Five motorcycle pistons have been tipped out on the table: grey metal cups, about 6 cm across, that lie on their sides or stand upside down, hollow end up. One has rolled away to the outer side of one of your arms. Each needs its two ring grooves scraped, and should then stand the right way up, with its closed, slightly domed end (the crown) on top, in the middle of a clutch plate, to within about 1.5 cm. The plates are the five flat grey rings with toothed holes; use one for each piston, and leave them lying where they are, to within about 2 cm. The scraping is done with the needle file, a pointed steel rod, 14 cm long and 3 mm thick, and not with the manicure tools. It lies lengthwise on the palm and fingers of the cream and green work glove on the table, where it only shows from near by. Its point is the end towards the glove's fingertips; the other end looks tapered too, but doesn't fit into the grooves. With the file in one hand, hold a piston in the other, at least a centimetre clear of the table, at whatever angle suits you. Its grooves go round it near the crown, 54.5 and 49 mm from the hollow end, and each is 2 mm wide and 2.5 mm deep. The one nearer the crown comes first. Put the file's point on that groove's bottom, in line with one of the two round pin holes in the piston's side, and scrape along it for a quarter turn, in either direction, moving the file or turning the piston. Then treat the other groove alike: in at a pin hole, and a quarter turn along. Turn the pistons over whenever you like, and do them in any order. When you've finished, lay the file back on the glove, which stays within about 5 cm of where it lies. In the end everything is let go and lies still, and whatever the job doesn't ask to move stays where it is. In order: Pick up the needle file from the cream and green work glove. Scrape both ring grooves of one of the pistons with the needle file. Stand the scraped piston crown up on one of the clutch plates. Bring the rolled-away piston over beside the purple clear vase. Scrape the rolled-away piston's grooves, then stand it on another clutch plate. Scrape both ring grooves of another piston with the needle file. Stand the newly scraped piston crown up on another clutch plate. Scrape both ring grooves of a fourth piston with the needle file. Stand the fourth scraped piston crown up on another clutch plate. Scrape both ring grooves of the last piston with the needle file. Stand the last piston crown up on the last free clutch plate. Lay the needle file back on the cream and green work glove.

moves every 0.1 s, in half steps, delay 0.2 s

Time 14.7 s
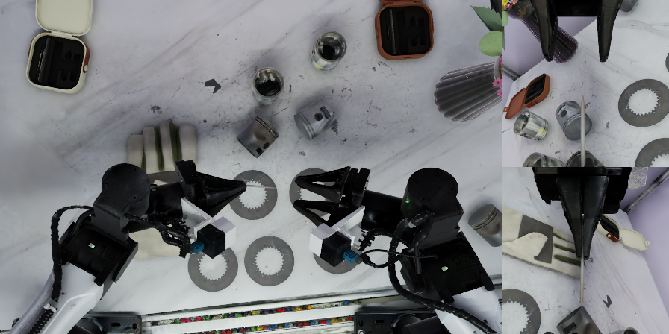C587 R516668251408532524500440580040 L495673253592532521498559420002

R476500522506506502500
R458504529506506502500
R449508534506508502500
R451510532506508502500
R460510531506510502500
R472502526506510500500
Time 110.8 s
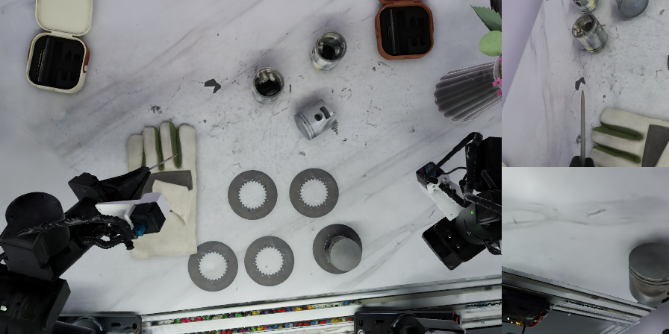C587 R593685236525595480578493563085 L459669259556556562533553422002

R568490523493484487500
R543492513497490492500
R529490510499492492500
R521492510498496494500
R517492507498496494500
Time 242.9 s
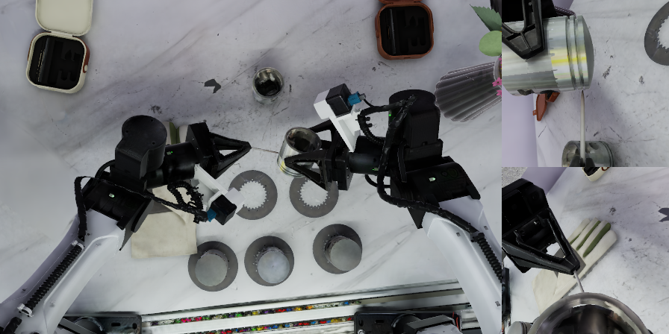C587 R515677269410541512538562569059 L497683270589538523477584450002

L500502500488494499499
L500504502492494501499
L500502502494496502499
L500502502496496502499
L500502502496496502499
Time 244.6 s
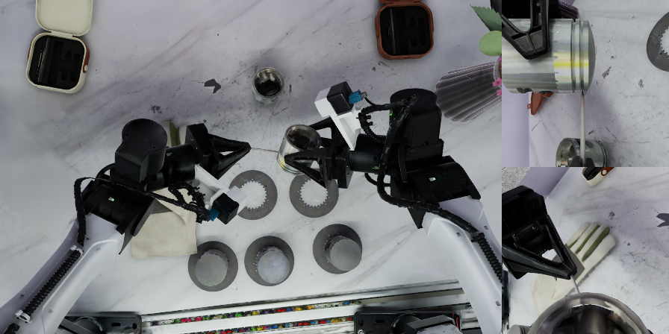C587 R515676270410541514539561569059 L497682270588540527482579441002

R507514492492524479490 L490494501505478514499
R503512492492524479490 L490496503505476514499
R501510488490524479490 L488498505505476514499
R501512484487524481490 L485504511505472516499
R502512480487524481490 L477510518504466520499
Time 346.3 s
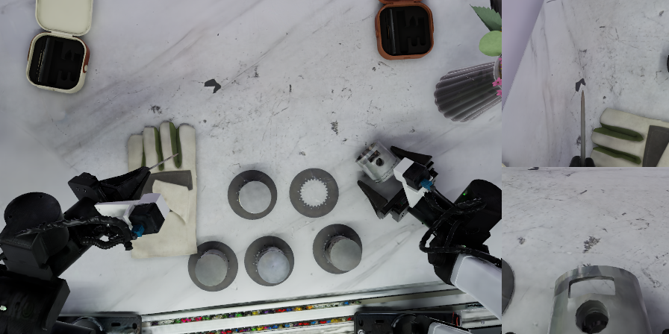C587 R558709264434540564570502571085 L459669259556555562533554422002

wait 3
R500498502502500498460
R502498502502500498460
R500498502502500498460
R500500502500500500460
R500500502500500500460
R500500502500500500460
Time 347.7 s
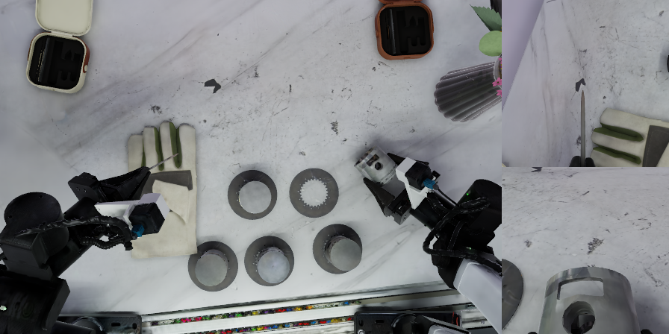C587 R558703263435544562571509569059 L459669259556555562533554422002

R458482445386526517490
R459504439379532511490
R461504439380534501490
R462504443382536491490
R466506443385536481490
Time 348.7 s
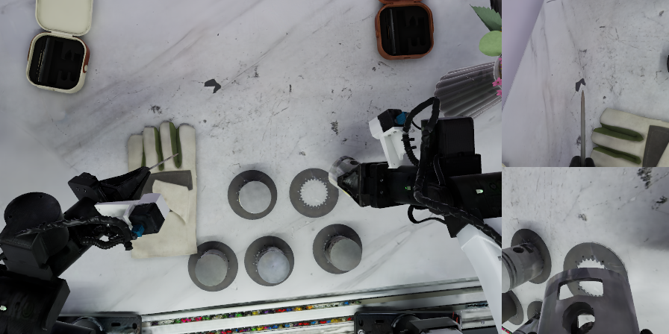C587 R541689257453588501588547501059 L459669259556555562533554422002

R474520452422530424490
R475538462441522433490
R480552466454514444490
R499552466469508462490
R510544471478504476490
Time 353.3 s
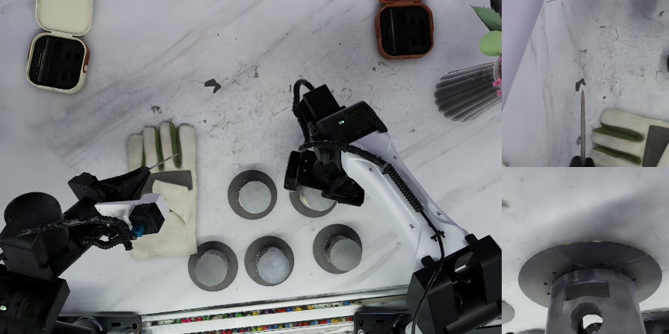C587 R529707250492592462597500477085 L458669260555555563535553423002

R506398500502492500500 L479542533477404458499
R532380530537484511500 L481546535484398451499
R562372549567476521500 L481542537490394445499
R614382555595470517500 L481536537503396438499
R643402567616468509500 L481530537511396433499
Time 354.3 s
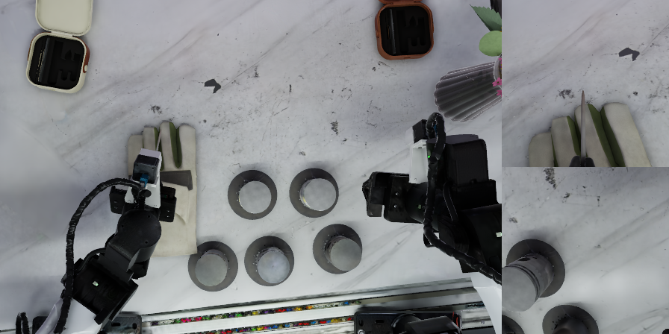C587 R562680254488594531599514497085 L459695266505552585599507490002

R562466531544498477500 L494544502507484492499
R536474527529498484500 L498516502506492494499
R522476524521498488500 L500502502506494496499
R512474525519498491500 L502494502506496496499
R510474523517500491500 L500494500504496498499
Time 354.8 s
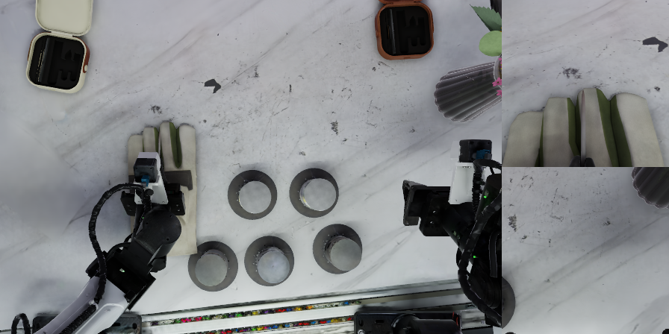C587 R572677256496586550600504501085 L458705266499550586600501500002

R510476523517500493500
R510478521515500493500
R509480517512500495500
R507486511508500497500
R506490506506500498500
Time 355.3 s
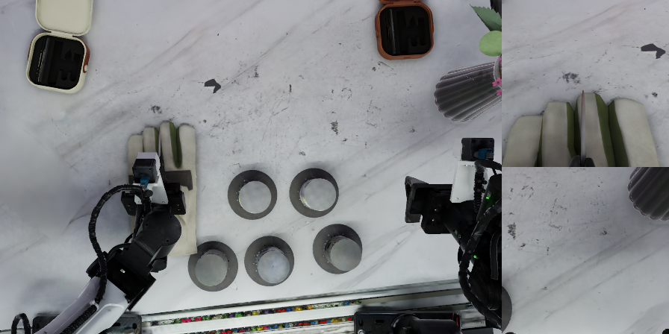C587 R573676258498584554600501502085 L458704266499549587600500501002

R502496504
hold
hold
hold
hold
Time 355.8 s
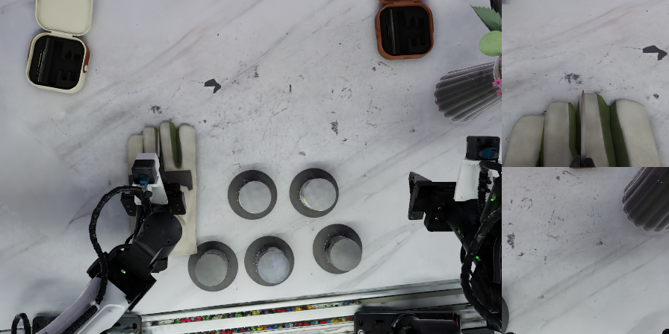C587 R574674259499582557600500502085 L458704266498549587600500502002

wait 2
L504504502502500496499
L506506506506500494499
L506516504506500494499
L506520504504500494499
L506518504504500496499
L504516506
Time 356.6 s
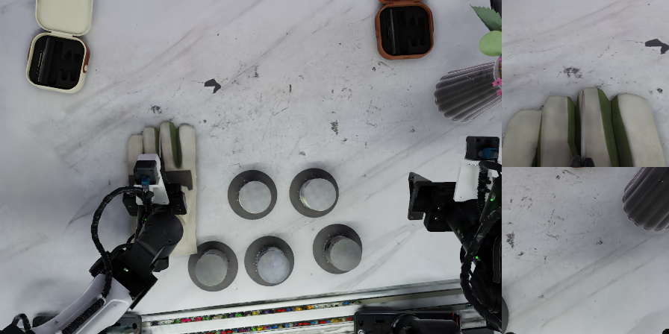C587 R574674259499582557600500502085 L458708266498549587600500502002

L502512504502502498499
L500510502
hold
hold
L502498502500502500524
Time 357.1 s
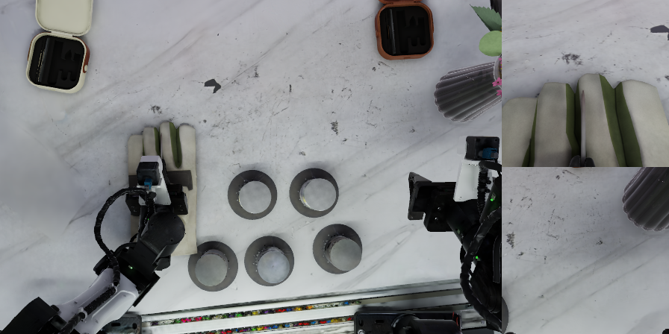C587 R574674259499582557600500502085 L458712266498548587600500502002

L502500502500502500524
L502500500498502502517
hold
hold
hold
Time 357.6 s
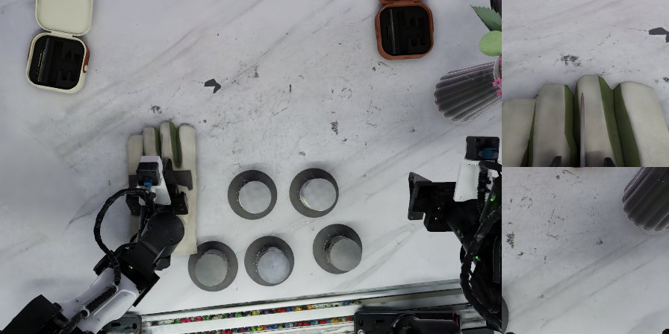C587 R574674259499582557600500502085 L458711266499548588600499502025

hold
hold
hold
hold
hold
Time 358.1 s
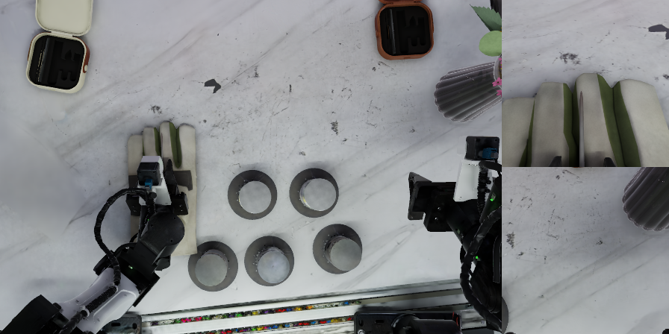C587 R574674259499582557600500502085 L458712266499549587600500501025

L502498504
L502498502
L502498502
hold
hold
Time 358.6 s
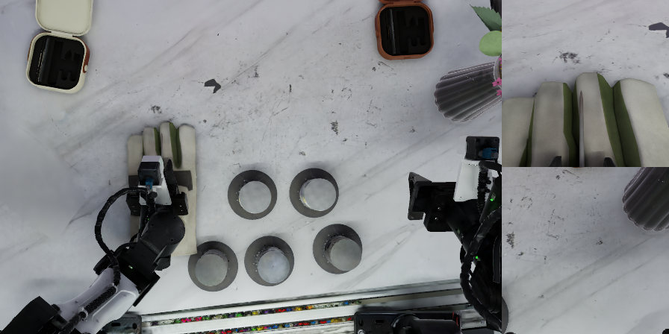C587 R574674259499582557600500502085 L458712266499549587600500501025

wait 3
L494502496496498504500
L487508487489496509500
L477480466487492511500
L466456447485488513500
L466430415491486511500
L466430391495486512500
L472448390497488512500
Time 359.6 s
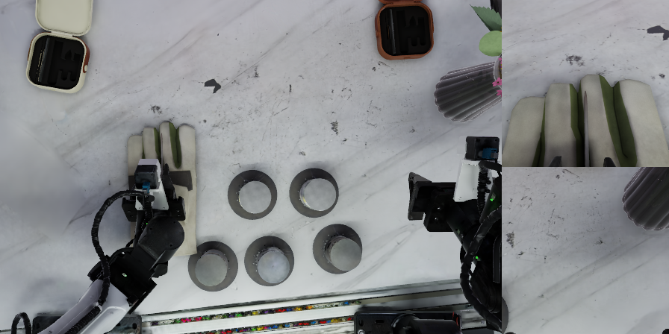C587 R574674259499582557600500502085 L457702261498550586600501502025

L469462401497488512500
L477476432497490508500
L491474457502494502500
L489484481502492502500
L486494493502492504500
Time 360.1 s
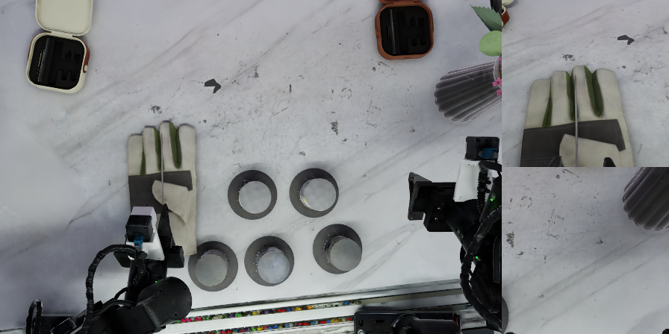C587 R574674259499582557600500502085 L460690244502549587600499498025

L484498499502490504500
L486496499502492502500
L488494501504492502500
L490494501504494500500
L494494502504494500500
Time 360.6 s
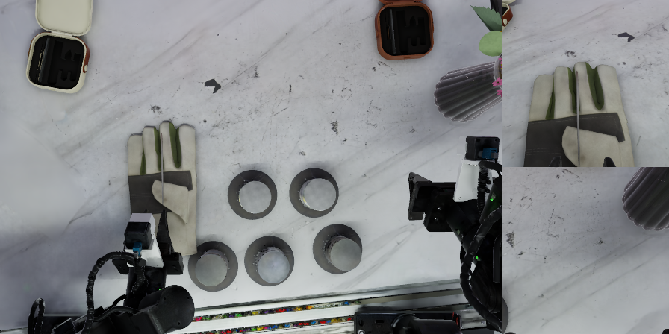C587 R574674259499582557600500502085 L459690243500550587600500500025

L496496502
L498496500
hold
hold
hold
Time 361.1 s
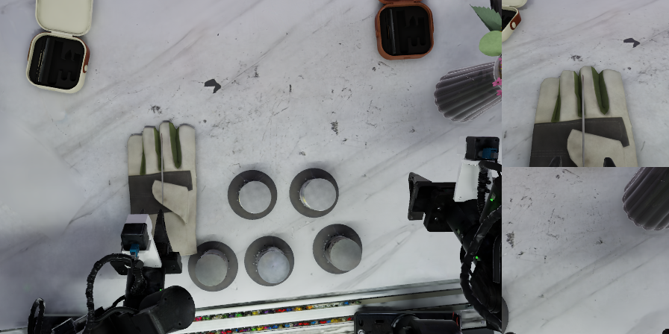C587 R574674259499582557600500502085 L458689243498548588600500502025

hold
hold
hold
hold
hold
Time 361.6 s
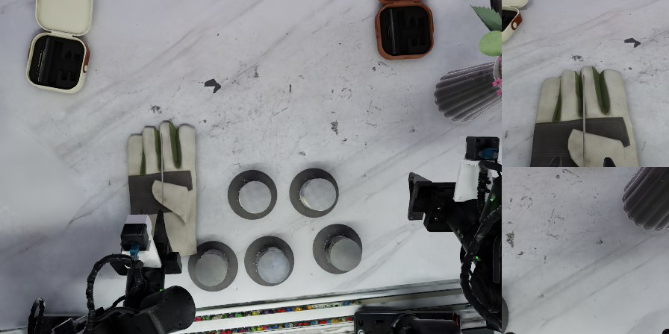C587 R574674259499582557600500502085 L458689243498548588600500502025

hold
hold
hold
hold
hold
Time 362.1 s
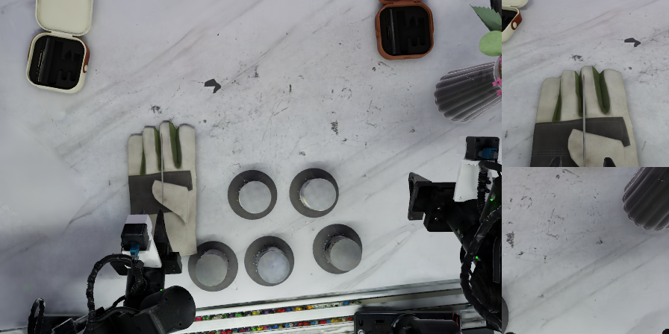C587 R574674259499582557600500502085 L458689243498548588600500502025

done
